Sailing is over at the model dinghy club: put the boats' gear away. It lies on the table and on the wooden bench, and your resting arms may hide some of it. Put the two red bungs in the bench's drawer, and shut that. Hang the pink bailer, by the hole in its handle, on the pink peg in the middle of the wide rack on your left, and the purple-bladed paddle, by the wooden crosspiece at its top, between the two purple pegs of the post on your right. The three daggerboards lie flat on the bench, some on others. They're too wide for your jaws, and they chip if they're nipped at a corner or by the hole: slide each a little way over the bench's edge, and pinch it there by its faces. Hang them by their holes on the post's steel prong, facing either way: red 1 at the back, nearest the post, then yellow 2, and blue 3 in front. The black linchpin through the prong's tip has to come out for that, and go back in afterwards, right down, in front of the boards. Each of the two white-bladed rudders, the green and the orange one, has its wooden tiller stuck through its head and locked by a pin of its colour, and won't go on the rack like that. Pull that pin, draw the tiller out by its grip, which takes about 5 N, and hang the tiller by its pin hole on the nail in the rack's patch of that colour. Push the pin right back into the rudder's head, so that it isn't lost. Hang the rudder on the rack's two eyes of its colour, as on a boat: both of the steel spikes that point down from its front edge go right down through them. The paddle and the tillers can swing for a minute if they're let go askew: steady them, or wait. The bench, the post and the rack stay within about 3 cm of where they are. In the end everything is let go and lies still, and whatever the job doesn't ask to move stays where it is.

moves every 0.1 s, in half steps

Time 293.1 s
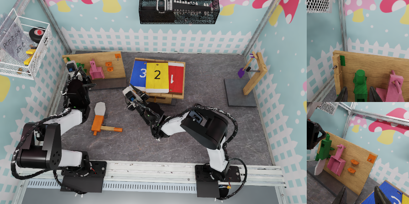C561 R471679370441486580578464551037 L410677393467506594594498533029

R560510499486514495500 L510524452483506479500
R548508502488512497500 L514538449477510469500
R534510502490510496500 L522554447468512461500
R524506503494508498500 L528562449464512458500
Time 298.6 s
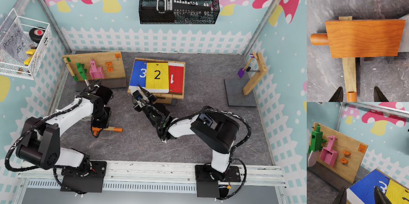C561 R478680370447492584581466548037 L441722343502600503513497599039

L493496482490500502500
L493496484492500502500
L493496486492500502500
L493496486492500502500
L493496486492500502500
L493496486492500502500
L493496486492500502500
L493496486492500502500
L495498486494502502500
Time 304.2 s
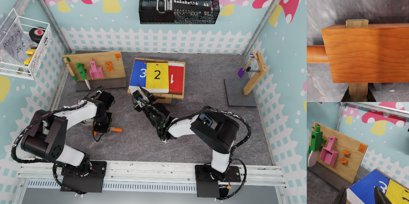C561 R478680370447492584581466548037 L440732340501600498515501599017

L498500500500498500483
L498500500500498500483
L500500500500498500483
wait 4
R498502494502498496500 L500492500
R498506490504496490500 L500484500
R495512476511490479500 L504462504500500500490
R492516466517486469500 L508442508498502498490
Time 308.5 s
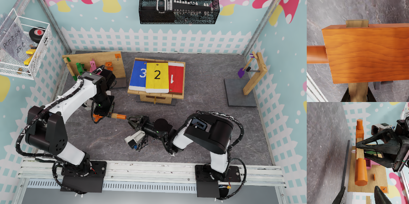C561 R470703341412512545492401512037 L448706348509599488521510597018

R488502501
R488502501
R488502501
R488502501
R490504500
R492504498
R496502498
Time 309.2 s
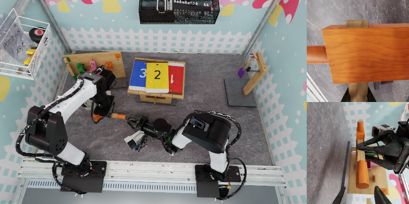C561 R469704341411512544492401511037 L448706348509599488521510597018

R496498498
hold
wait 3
R492500502498500500500
R486500507
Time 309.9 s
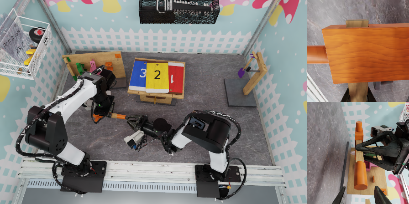C561 R468703341411511544493401510037 L448706348509599488521510597018

R478502511494500500500
R477508513490500498500
R478516511488500495500
R488518507488500495500
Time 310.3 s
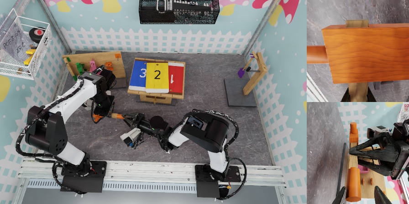C561 R464701343411510544495401511037 L448706348509599488521510597018

R490518504490500494500
R488518505490500496500
R486518507492502496500
R486518507492502496500
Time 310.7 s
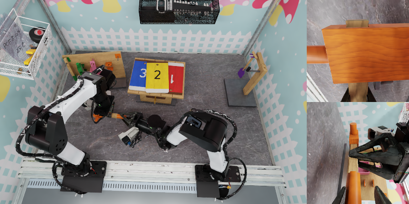C561 R462702344411510544495401512037 L448706348509599488521510597018

R488518507492502496500
R490518506492502496500
R496518506492502494500
R500516504492502494500
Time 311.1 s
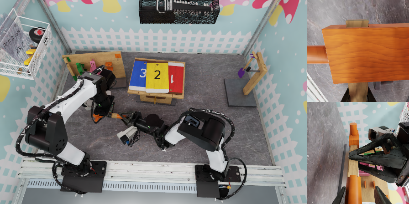C561 R461702345411511544494401513037 L448706348509599488521510597018

R502516502494502494500
R500514500494502496500
R500512500494502496500
R502512500494502496500
R502512502494502496500
R502512502494502496500
R502512502494502496500
R500512500494502498500
R500510500494502498500
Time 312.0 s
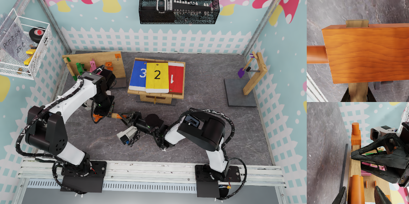C561 R461703345411512544494401514037 L448706348509599488521510597018

R500510500
R502510502
R502508502
R502510502
R502510502
R502510502
R502508502
R500510500
R500508500
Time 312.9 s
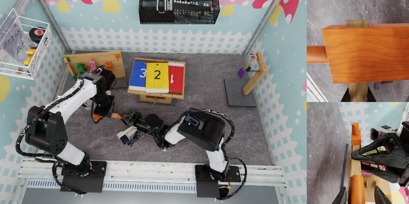C561 R461703345411512544494401514037 L448706348509599488521510597018

R500508500
R502508502
R502508502
R502508502
R500508500
R500508500498500498463
R500506500498500498463
R500500502500500500483
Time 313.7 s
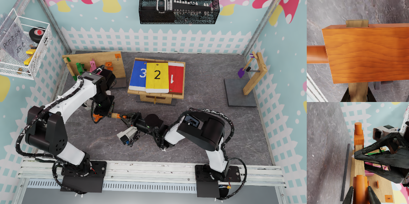C561 R461704345411513543493401515019 L448706348509599489521509597018

R500500500500500500483
R500500500500500500483
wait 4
L500502498500500500520
L500502498500500500520
L500502498500500500518
R500490500
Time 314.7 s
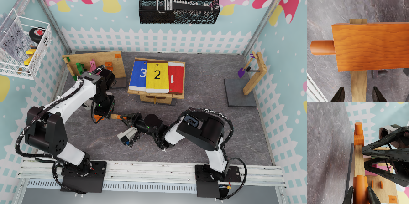C561 R461707345411517543490402517019 L448706348509599489521509597036

R498480502502502506490 L500504498
R500480502502502506490 L500504498
R500480502504502506490 L498494500
R500478502504500506490 L498486502
R500478502504500506490 L498462506
R500478502504500506490 L498442510
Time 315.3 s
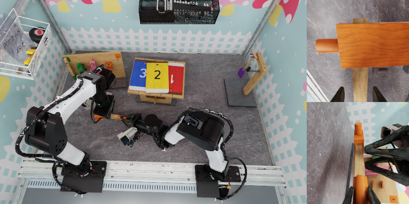C561 R461707345411517543490402517019 L448704348509599489521509597036

R498478500504500506490 L500430510504508496500
R498478502504500506490 L500436500502516494500
R506474494498500508490 L501450488501526488500
R511472487494500510490 L505458484505536484500
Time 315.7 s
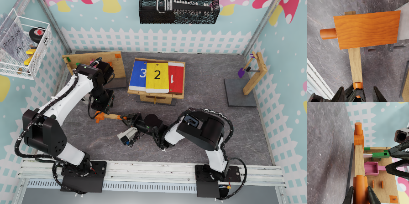C561 R461707345411517543490402518019 L449695349512599491530505595036

R527462467483498517490 L511462483509542480500
R540450450473498521490 L515464485513546477500
R547436436463496526490 L517468487513548477500
R545430428457494530490 L518472489515548477500
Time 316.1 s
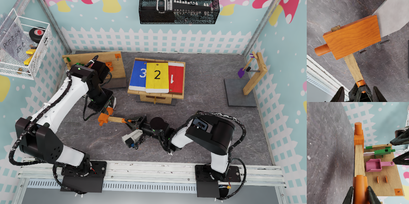C561 R468703339411518541496405532019 L451690346520598494550495587036

R532446445467494524490 L512480491511536483500
R533458442463492520490 L512482491511536483500
R539468436459492518490 L514482491513538481500
R536474444467492514490 L512488491509530486500
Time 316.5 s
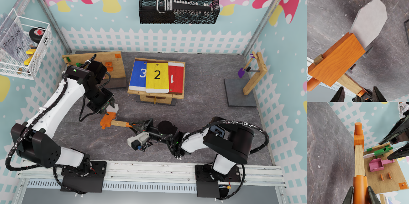C561 R474698331409516537504412548019 L453687344527596496564485576036

R535466440463492518490 L514484491513532483500
R537464438459492518490 L514482491515536481500
R534476444465494514490 L512486495513530485500
R540468448461492514490 L514482495517534483500
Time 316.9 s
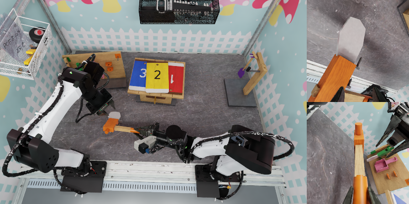C561 R479692323407514532509422562019 L454684342533594497573476564036

R546468456456494512490 L518482495519538481500
R564464465449492512490 L520478493523542479500
R571456479445492513490 L520476495525546477500
R572462495442490509490 L522474495527546479500
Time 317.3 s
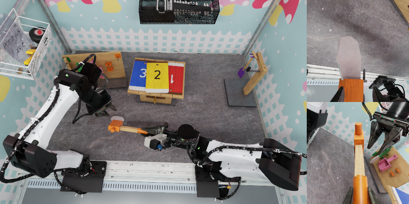C561 R489682320405511529516438577019 L456681339540591498582465546036

R572474499438488505490 L522476495527546479500
R546494490452486500490 L518482497521534483500
R541484486452484502490 L518480499523534481500
R543466486450482506490 L520478499527538481500
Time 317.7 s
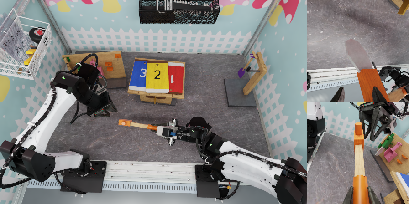C561 R498680322405516525517459590019 L458679337547588499585455527036

R538462488462484508490 L516482503521530483500
R538452488466486512490 L520480503525532483500
R535458480464482512490 L520478503529534481500
R533464482466482510490 L524474501533540478500
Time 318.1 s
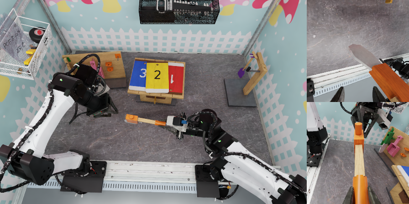C561 R506675325404515522518477595019 L459677335552585499585448508036

R525464485474486509490 L524470499537542476500
R509474476484484507490 L526468501539544476500
R501482474492486504490 L526470501541544476500
R499484480496490504490 L526468503541544476500
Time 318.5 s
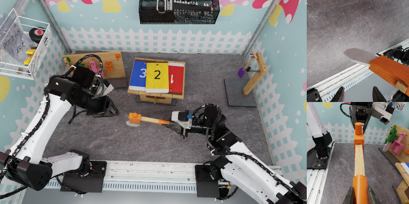C561 R508673324403515518516486598019 L461673333559581500579442483036

R499482486500492504490 L526468503543544474500
R499482488502494504490 L528466503543544474500
R500482490504494504490 L528466501545542474500
R500482490504494504490 L528464501545542474500
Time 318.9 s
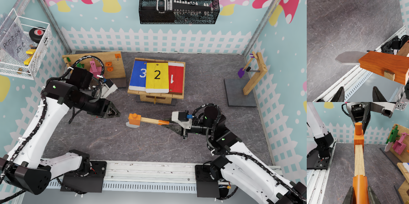C561 R508673323402515516515487598019 L463670331566575501568440458036

R500482490504494504490 L528464501547542474500
R500482492504496502490 L528464501547542474500
R500482492504496502490 L528464501549542476500
R500482492504496504490 L528464501549542474500
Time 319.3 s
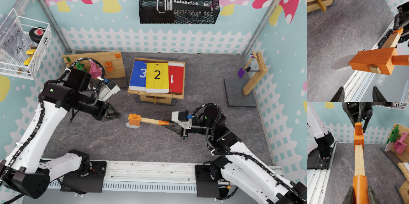C561 R508673323402515516514488598019 L465667329573569501553444436036

R500482494504496504490 L528462499549542474500
R500482494504496504490 L528462499551540474500
R500482492504496504490 L530462497551540474500
R500482492504496504490 L530462497553540474500
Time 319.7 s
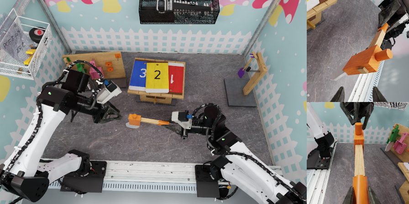C561 R508673323402515516514488598019 L467664327578562501537455418036

R500482492504496504490 L530460497553540474500
R500482492504496504490 L530460497553538474500
R500482492504496504490 L530460495553538472500
R500482494504496504490 L528458495553538472500
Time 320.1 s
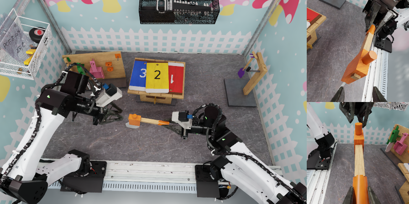C561 R508672323402514516514487598019 L469661326584555501519472406036

R500486496 L530458495553538472500
R500490498 L528458495551536474500
R500496498 L526462493549532476500
R500496500 L522464495543528476500
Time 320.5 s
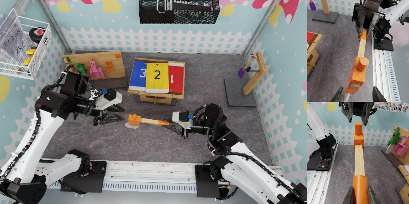C561 R508672322402513514513487598019 L472658324588548499504491401036

R500496500 L522466495541526478500
R500496500 L522466497539526478500
R500496500 L520470497533524480500
R500496500 L518472499527520481500
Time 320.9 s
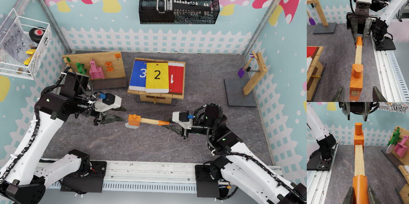C561 R508672322402513514513487598019 L473656324590544497494505400036

R500496500 L516476499523516483500
R500496500 L514478499517514485500
R500496500 L512480499513510487500
L510480502512508489500
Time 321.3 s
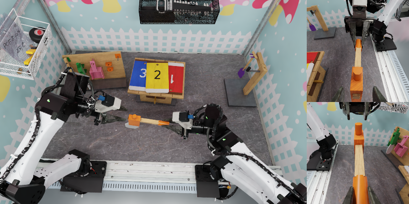C561 R508671322402513514513487598019 L474655323591542496491510401036

L510482502510508490500
L510482502510508490500
L510482502508508490500
L510482502508506490500
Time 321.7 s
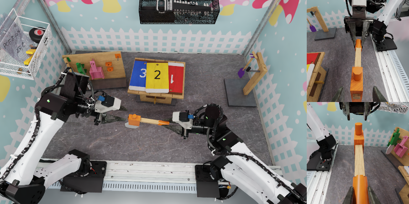C561 R508671322402513514513486598019 L474655323591542496491511401036

L510482502508506490500
L510482502506506490500
L510484502506506492500
L510484502506506492500
L510484502506506492500
L510484502506506492500
L510484504506506492500
L508484504506506492500
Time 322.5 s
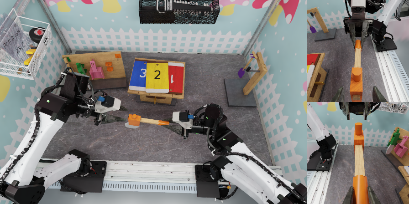C561 R508671322402513514513486598019 L474655323591541496490512401036

L508484504506506492500
L508484504506506492500
L508484504504506492500
L508484504504504492500
L508484504504504492500
L508484504504504492500
L508484504504506492500
L508484504504506492500
L508484504504506492500
L508484504504504492500
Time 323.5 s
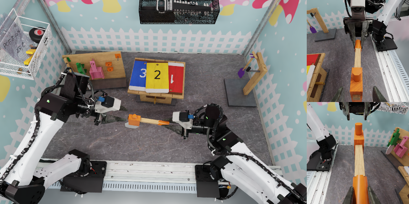C561 R508671322402513514513486598019 L474655323591541496490513401036

L508484504504504492500
L508486504504504492500
L508486504504504492500
L508486504504504492500
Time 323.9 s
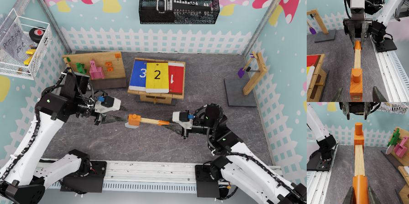C561 R508671322402513514513486598019 L474655323591540495489513401036

L506488504504504494500
L506488504504504494500
L506488504504502494500
L506488504504502494500
L506488504504502494500
L506488504504502494500
L506488504504502494500
L506490504504502494500
L506490504504502494500
L510492504502504494500
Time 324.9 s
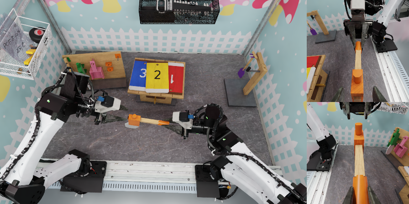C561 R508671322402513514513486598019 L474654323592540496489514402036

L514494501502504494500
L524500501500504494500
L530506503
L524502505
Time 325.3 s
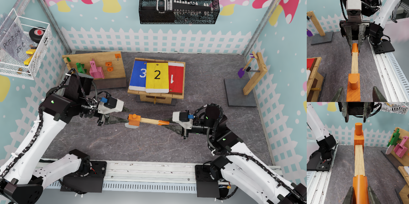C561 R508671322402513514513486598019 L477656322592539492486512402036

L521500511504498496500
L521498513506496496500
L521502511506496496500
L519502511506496498500
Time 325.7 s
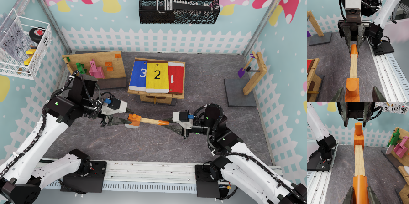C561 R508671322402513514513486598019 L480658321592539491486511402036

L517500515506496498500
L519500515506496496500
L517502513506496498500
L515502513506496498500
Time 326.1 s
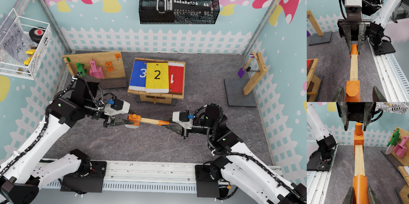C561 R508671322402513514513486598019 L481659322592539491486511402036

L511496514506496496500
L509496512506496496500
L506494510506498496500
L506492510506498496500
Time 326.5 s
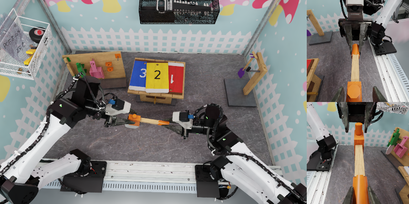C561 R508671322402513514513486598019 L482660322592539492487511401036

L506490508506498496500
L506490508506498496500
L506492508506498498500
L504492508506498498500
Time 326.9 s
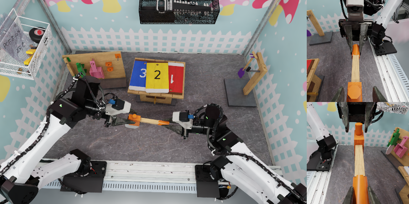C561 R508671322402513514513486598019 L482659322592539492487511401036

L504492508506498498500
L504492508506498496500
L504492508506498496500
L504492508506498498500
L504492508506498498500
L504492508506498498500
L504492508506498498500
L504492508506500496500
L504492508506500496500
L504492508506500496500
L504492508
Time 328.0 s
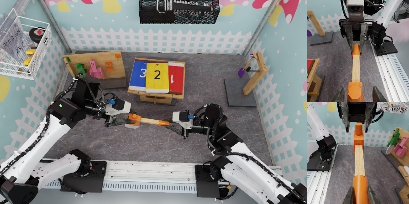C561 R508671322402513514513486598019 L482659322592539493487512402036

L504492506
L504492506
L504492506
L504492506
L504492506
L504494506
L502496504
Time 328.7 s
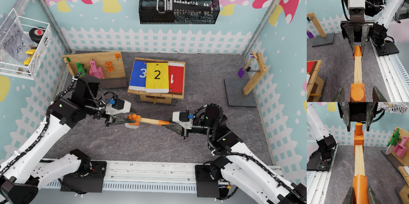C561 R508671322402513514513486598019 L482659323592538494487514402036

hold
hold
hold
L500500500498500500463
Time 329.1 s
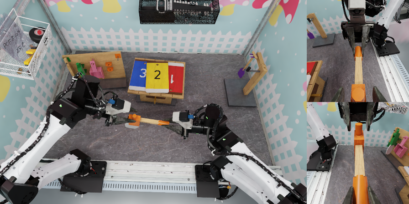C561 R508671322402513514513486598019 L482658323593537494488515402026

L500500500498500500463
L500500500498500500484
L500500500498500500487
L500500500498500500487
L500500500498500500487
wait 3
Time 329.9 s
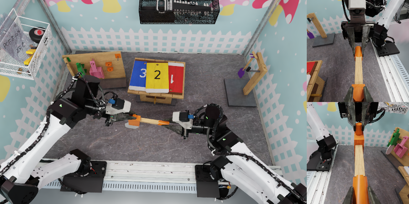C561 R508671322402513514513486598019 L482658323593537494488514402013

hold
L502496498500500500508
L502494498
L502484498
L502476496
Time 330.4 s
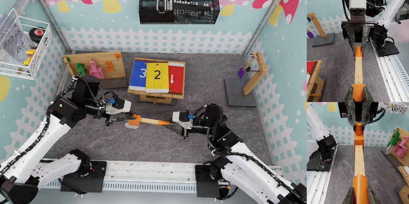C561 R508671322402513514513486598019 L483658323593537494488513402014

L504468496
L502464494
L502466494
L502466494
